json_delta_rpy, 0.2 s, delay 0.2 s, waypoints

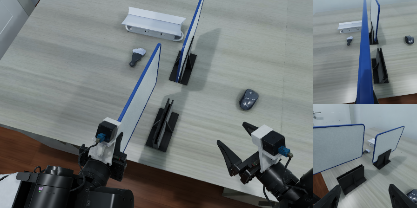R 237 -171 312, 64 72 -25, 75 -66 1, 76. L 171 92 284, 88 -6 -47, -10 -99 -7, 6. Camera 60 -33 807, 38 10 -92, 26 -96 0

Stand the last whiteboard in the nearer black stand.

{"right": {"position": {"x": 0.5, "y": -0.3, "z": -0.1}, "rotation": {"roll": -0.1, "pitch": 0.0, "yaw": -0.3}, "grip": 0.81}, "left": {"position": {"x": -2.0, "y": -10.7, "z": 22.2}, "rotation": {"roll": -4.1, "pitch": -5.9, "yaw": 0.7}, "grip": 0.00}}
